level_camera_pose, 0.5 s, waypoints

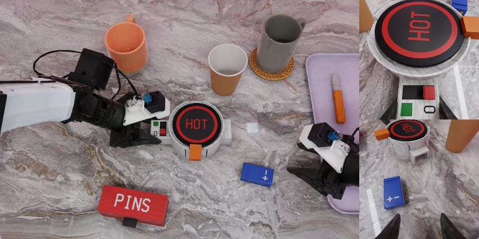R 218 667 245, -71 58 41, 49 -2 87, 54. L -70 699 322, 74 67 -1, 0 -1 -100, 44. Camera 723, -2 89 45, 100 2 0
R555667311429558541549498587054 L482675331574567499500499400044

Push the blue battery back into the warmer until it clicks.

R548667305421555526530498595054 L482675331574567499500499400000
